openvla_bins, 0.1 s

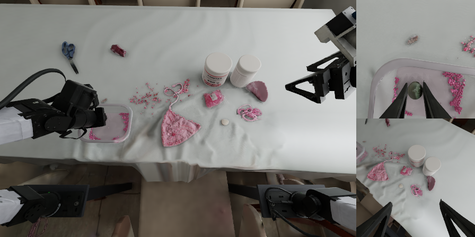R 304 -101 353, -37 -16 91, 80 -55 23, 88. L -303 -2 568, -4 -2 100, 99 -12 4, 27. Camera 554, -1 -37 -93

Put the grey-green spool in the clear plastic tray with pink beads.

128 128 128 128 128 128 246 128 128 128 128 128 128 119
